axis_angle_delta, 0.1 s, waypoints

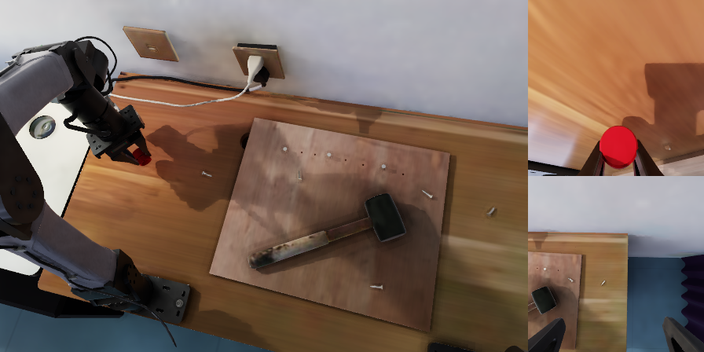R 274 -349 306, 48 1 -88, 2 -100 -1, 92. L 256 375 44, -15 -22 -96, 73 -68 4, 26. Camera 50 -1 709, 29 17 -94, 22 -97 -11

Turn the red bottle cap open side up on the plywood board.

right position: 0.0 0.0 0.0
left position: -1.5 -2.3 -1.0; rotation: -0.56 0.77 0.32 11.3; gripper: 1.9
